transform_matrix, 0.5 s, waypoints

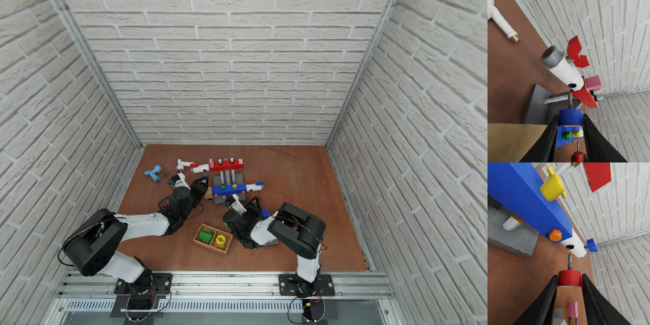R 312 -112 77, 93 -28 -24, 7 -52 85, 32. L 368 104 152, 92 -31 -23, 6 -46 89, 31. Camera -140 -73 889, 64 1 -77, 1 -100 0
right matrix: 0.366 0.067 0.928 0.312 0.809 -0.515 -0.282 -0.112 0.459 0.854 -0.243 0.077; gripper: 0.032
left matrix: 0.382 0.061 0.922 0.368 0.832 -0.456 -0.314 0.104 0.401 0.888 -0.225 0.152; gripper: 0.031

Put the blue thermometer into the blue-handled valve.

right matrix: 0.331 0.078 0.941 0.297 0.834 -0.490 -0.253 -0.135 0.441 0.868 -0.227 0.138; gripper: 0.000
left matrix: 0.334 -0.031 0.942 0.357 0.851 -0.420 -0.316 0.087 0.405 0.907 -0.114 0.173; gripper: 0.000
